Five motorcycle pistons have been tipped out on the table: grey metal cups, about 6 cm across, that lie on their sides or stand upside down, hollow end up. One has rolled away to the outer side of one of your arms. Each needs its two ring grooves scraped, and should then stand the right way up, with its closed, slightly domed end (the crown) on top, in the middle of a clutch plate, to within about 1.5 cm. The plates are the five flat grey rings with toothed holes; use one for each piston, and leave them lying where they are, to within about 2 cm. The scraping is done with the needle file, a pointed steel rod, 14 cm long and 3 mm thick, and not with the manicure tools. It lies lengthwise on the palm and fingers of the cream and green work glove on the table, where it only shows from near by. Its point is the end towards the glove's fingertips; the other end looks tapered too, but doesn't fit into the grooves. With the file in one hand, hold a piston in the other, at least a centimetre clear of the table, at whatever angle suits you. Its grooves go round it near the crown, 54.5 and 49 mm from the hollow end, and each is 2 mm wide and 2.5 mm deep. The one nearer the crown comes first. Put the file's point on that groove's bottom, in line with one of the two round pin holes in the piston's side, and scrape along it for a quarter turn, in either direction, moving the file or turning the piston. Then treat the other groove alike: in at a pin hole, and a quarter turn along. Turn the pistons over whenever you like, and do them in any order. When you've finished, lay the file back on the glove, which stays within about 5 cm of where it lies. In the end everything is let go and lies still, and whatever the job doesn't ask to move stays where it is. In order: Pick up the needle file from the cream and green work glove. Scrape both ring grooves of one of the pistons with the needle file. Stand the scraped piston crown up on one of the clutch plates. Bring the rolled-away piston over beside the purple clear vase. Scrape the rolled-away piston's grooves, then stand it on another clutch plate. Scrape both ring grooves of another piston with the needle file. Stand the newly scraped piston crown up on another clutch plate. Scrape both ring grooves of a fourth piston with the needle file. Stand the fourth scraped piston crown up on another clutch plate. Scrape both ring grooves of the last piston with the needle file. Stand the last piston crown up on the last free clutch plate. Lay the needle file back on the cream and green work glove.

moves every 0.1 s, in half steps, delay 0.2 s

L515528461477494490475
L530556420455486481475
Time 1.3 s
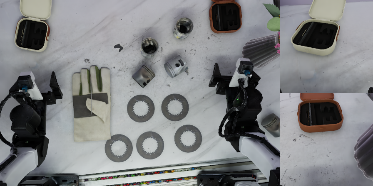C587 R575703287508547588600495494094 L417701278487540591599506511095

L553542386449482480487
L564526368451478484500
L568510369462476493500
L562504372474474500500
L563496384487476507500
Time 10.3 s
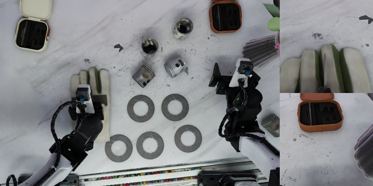C587 R575703287508547588600495494094 L458706266499553585600501500002

hold
L498502498
L496506496
L496506496
L496508496
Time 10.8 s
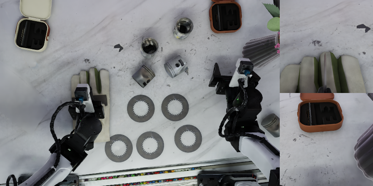C587 R575703287508547588600495494094 L459704267499550587600499501002

L496508496
L496508496
L498508496
L500506496
L500504498
hold
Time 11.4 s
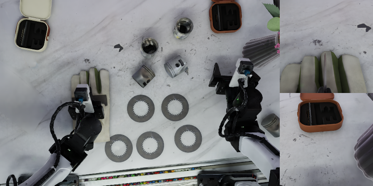C587 R575703287508547588600495494094 L458705267499550587600499501002

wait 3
R465500479493472491460 L515492487489520511499
R433500461485444483460 L528482474478540520499
R399478436488414475464 L561456467482576527499
R378462420492396473484 L591438467488606525499
R368454412500390472492 L603434466500620526499
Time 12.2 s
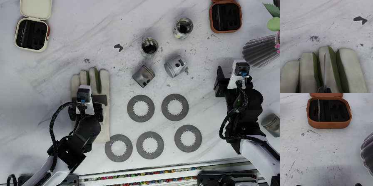C587 R570701284495549587599489511048 L461702264508555583599506487002

R363456407504388472500 L605436464508622525499
R363458405510388475500 L604434458520622522499
R367450408518388477500 L604424458531622514499
R368432416527390482500 L597416459543620509499
R368422418535390487500 L595410459552618504499
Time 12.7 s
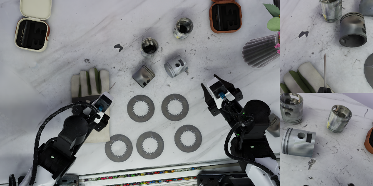C587 R548689270451548573570472565040 L476691259551556565567521429002

R370420416541394493500 L591410461558612498499
R376422414542398497500 L587416461561608495499
R392430422538412501500 L575428468555590490499
R407436433536424505500 L562432475551576486499
R433456453524446504500 L545442485537554487499
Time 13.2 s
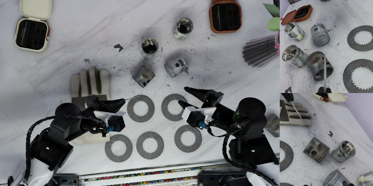C587 R525674258417537542519449584040 L489680255583543536515546412002

R452474466512462503500 L533452494527536488499
R472486476506478502500 L520460498517522489499
R483490483502486502500 L514468499511514491499
R491494485500490502500 L510472499507510492499
R493494487498492502500 L508474501505508492499
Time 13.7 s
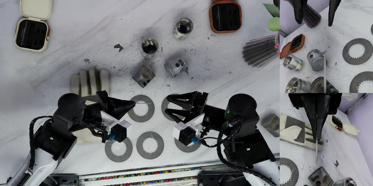C587 R517669253409532528503439580040 L494676253590535524499558418002

R493494489498492502500 L508474501502508494499
R493494489498492502500 L508474501502508494499
R493494491498494502500 L506478502502506494499
R494496494 L502492500
R496500496
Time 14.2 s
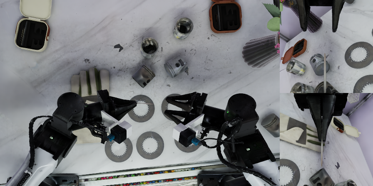C587 R516668252409532525501440580040 L495673254592532522498560420002

hold
hold
hold
hold
R487500511502502502500
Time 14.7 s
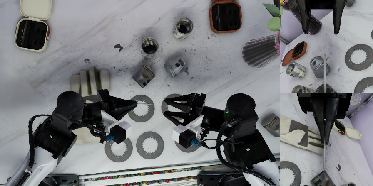C587 R516668251408532524500440580040 L495673253592532521498559420002

R476500522506506502500
R458504529506506502500
R449508534506508502500
R451510532506508502500
R460510531506510502500
R472502526506510500500
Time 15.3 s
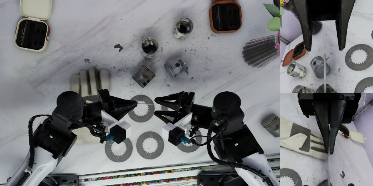C587 R507672252407532520497442581040 L495673254592532521498560420002

R480500523506508500500
R490494521506508500500
R499494518506508500500
R503494516506508500500
R503494514506508500500
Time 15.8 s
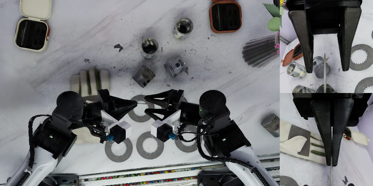C587 R502674253408532520497442581040 L495673254592532521498560420002

R503494514506508500500
R503494514504506500500
R501496512504506500500
R501496508
R502498506
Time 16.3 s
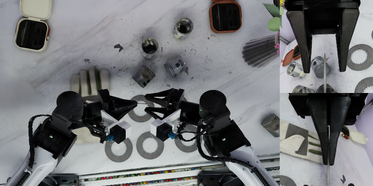C587 R503673255408532522499441581040 L495673254592532521498560420002

hold
hold
hold
hold
R500502498500500500460
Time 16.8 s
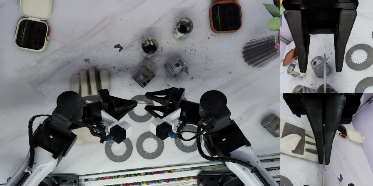C587 R503673255408532524500440580040 L495673254592532521498560420002

R500502498498500500460
R500502498498500500482
L500504494
L500504494
L500504494
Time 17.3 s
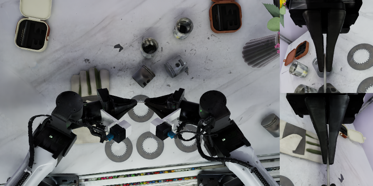C587 R502673255408532523500441581002 L495672254592531522499560420002

L500504494
L500504494
L500504494
L500504494
L500504494
L500504496
L500504496
L498504496
L500504496
L500504496
L500502496
L498502498
L498502498
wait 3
L500502498500500500517
L500502498500500500517
L500500500500500500512
L502492506
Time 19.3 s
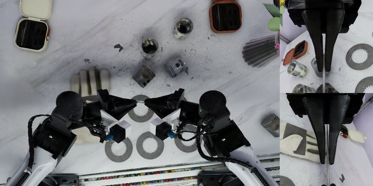C587 R502673255408532523500441581002 L495674253592533521498558418018

L502492506
L502492506
L499496508
L499500512
L499502512
L499504512
L499504512
L499502510
L499500510
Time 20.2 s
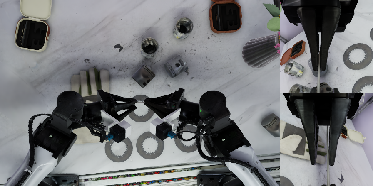C587 R502673255408532524500440580002 L495674253592533521498558418018

L499502510
L497502508
L500500506
hold
hold
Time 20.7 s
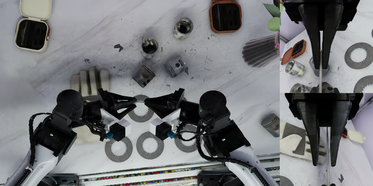C587 R502673255408532524500440580002 L495674255592532521498559419018

hold
L500502500500500500482
L500502500500500500482
L500502498500500502495
L500504496
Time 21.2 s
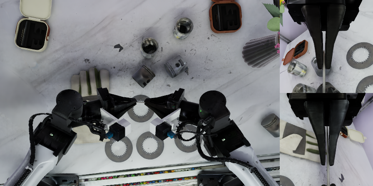C587 R502673255408532524500441580001 L495674255592531522499560420002

L500504496
L500504498
L500504498
L500504498
hold
L498504498
L498504500
L498504500
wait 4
R500498500502498502539
R500498500502498502539
R498498500502498500525
L502486506504500494499
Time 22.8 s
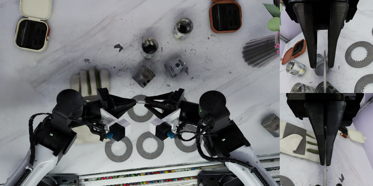C587 R502673255408531523500440580039 L494676254592534521497558419002

R500504498 L504484506504500494499
R502504500 L504484506506500494499
R533512484490500493540 L504484504504500494499
R565520469483500487540 L504486504504500494499
R586528472479512464528 L494496500500500498499
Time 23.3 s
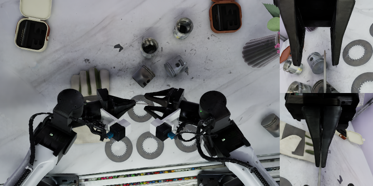C587 R503673255408532523499439580058 L494675254592534521497559419002

R592544477474522442507 L484506497496500502499
R556556500478526416500 L442516502487484509499
R532562523486530399500 L403524509481468517499
R510566527493522387500 L367518512478446524498
R510574525495516381500 L350514515476432530498
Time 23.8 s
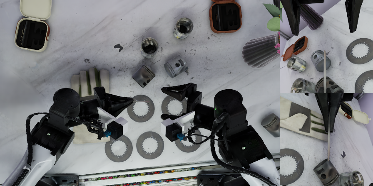C587 R513672256423557530491444583085 L488675257590535527502557418003

R518570527503510380500 L344512514475426532498
R522558528511504380500 L342516514472422530499
R518546527519496385500 L363516512474432526499
R514538527522490389500 L383508513478440520499
R510532525521486405500 L417494512487458515499
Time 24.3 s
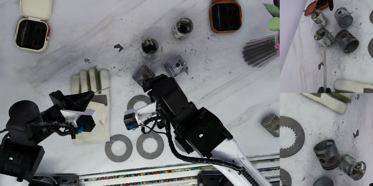C587 R504679262471589534459456580085 L460671261564549559530555422002

R508528521520486417500 L443484512493470510499
R509522513515490441500 L467486506496482506498
R505518508511492457500 L480490502496490502498
R512512503506496470500 L486492499498494502499
R516508503504498478500 L488490499
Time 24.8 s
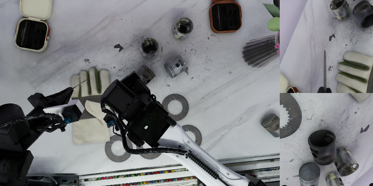C587 R499684266502590543437468570085 L451671263550555567540554426003

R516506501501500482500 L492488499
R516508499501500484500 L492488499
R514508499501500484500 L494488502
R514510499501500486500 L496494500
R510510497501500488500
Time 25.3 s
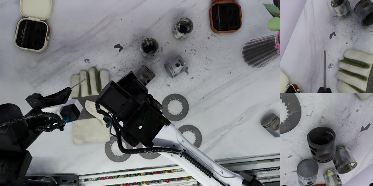C587 R499684266505590544435470570085 L450670263549555567541553426003

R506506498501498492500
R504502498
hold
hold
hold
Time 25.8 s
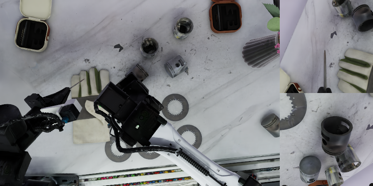C587 R501685266510589545433473569085 L449670263548556568541553426003

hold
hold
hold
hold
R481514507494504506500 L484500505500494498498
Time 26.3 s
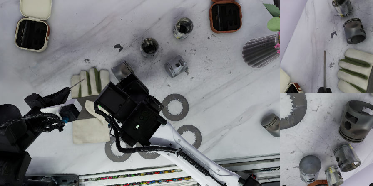C587 R501685266510589545433473569085 L449670263548556568541553426003

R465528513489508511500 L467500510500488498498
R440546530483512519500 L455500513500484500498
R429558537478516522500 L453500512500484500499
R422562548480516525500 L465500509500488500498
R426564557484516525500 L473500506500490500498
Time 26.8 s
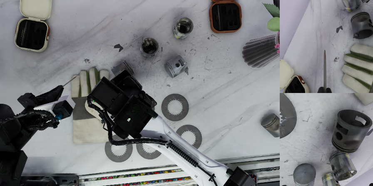C587 R492690270507591541435473571085 L443669265542556571547553430003

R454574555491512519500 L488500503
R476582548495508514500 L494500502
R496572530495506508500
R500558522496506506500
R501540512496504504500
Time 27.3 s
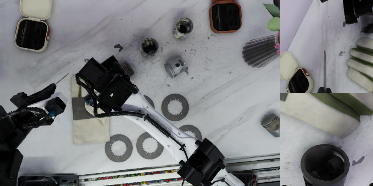C587 R483705280502593536442472576085 L440670266539556573550553432003

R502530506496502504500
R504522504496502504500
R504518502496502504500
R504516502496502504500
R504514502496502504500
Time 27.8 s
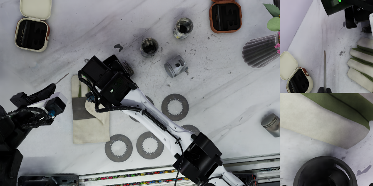C587 R483708281502593536442472577085 L439670266539556573550553432003

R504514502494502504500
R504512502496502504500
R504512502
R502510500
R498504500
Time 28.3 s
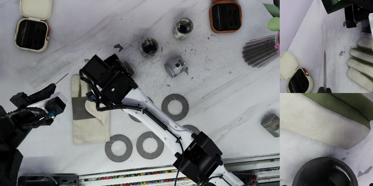C587 R484710281502594535443473578085 L439669266539556573550553432003

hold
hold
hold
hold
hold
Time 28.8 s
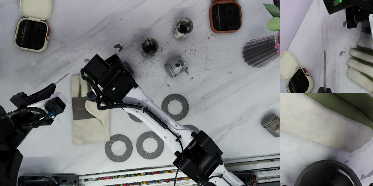C587 R484710281501594534443473578085 L439669266539556573550553432003

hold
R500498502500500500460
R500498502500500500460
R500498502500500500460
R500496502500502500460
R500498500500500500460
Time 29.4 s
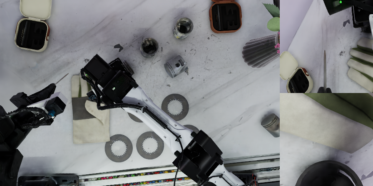C587 R484711281501594534443473578057 L439669266539556573550553432003

R500498500500500500460
R507470483490500499490
R515442465480502496490
R530402450457512517490
R547372441439524537490
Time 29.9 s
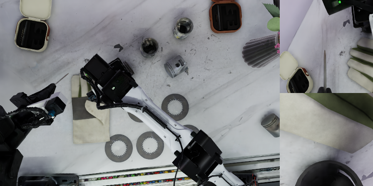C587 R484709279502595530443476579057 L439669266539556573550553432003

R571364441426536557490
R582346444423542568490
R576328446428544579490 L539466517529518490498
R567328441431542585490 L576432534558536478498
R561340432433542589490 L622428529577558470498
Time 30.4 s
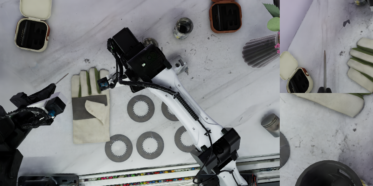C587 R498689277475597496468496595057 L440669266540554574550555433003

R561348432435542593490 L655434518585576466498
R563350439441542596490 L666454507581586468498
R562344447450544599490 L665460496581588470498
R554358452461540589490 L659468490576588474498
R548372453470536578490 L660478484574590478498
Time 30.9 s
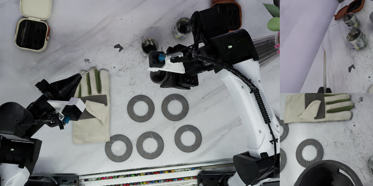C587 R517668272429568482498523597057 L464666274574516565538570440003

R529400462481524559490 L657484492570590481498
R517424467489518541490 L648482501569584483498
R500442472494508530490 L630482502555566488498
R494450475496504522490 L615494497537548493498
R489452481499502518490 L585498486518530497498
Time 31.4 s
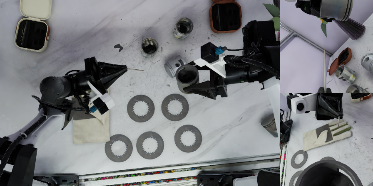C587 R527657269411544490508537593057 L494669280597490520519587454003

R491456481499502516490 L563502485506516500499
R491458481501500516490 L535516489496506502499
R491458481501500514490 L520522496494502504499
R493462481501500512490 L514524501494500504499
R495472486499500510490 L512524503494500504499
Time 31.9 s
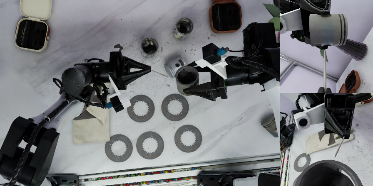C587 R526655268409541491507537593057 L505665277599486505515591461002

R497486490498500506490 L512524503494500504499
L512524503494500504499
R500506500 L510522503494500504498
R500506502 L508518505494500502499
R500504502 L504510504
